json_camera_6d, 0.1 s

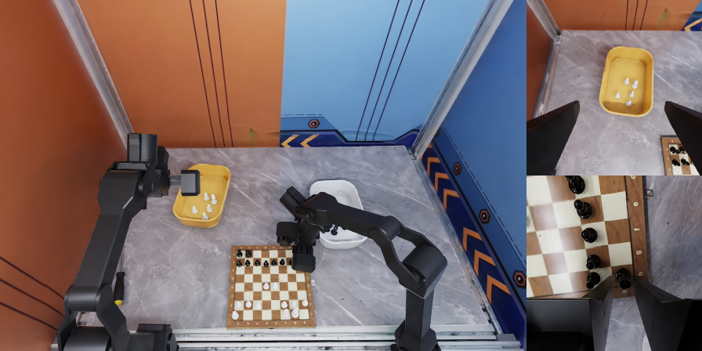R 110 227 902, -12 63 77, 11 -76 64, 20. L -244 19 767, 0 -1 100, 100 -1 0, 86. Camera 878, 0 -65 -76
{"right": {"position": [0.110, 0.227, 0.902], "rotation": [-0.986, -0.166, -0.023, 0.114, -0.762, 0.638], "gripper": 0.020}, "left": {"position": [-0.244, 0.019, 0.767], "rotation": [-0.013, -1.000, -0.009, 1.000, -0.013, 0.002], "gripper": 0.086}}

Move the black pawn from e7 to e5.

{"right": {"position": [0.110, 0.227, 0.902], "rotation": [-0.986, -0.166, -0.022, 0.114, -0.762, 0.638], "gripper": 0.021}, "left": {"position": [-0.244, 0.018, 0.767], "rotation": [-0.014, -1.000, -0.009, 1.000, -0.014, 0.003], "gripper": 0.086}}
